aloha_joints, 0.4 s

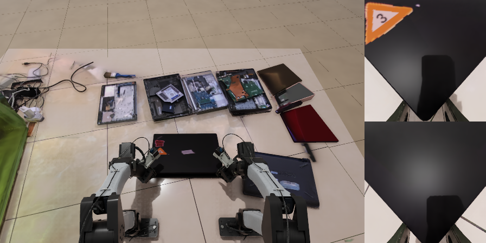R joints -1 73 34 -37 -26 -37, 228 -160 58, 23 43 -87, 66 -73 -19, 43. L joints 4 74 35 -39 27 41, 226 171 58, 22 -43 -88, -66 -73 19, 42. Camera -99 30 948, 57 -1 -82, -1 -100 0
[0.072, 1.288, 0.607, -0.678, 0.464, 0.712, 0.46, -0.010, 1.278, 0.594, -0.640, -0.447, -0.641, 0.47]

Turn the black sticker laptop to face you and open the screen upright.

[0.141, 1.243, 0.597, -0.634, 0.700, 0.771, 0.46, -0.062, 1.213, 0.576, -0.581, -0.662, -0.664, 0.45]
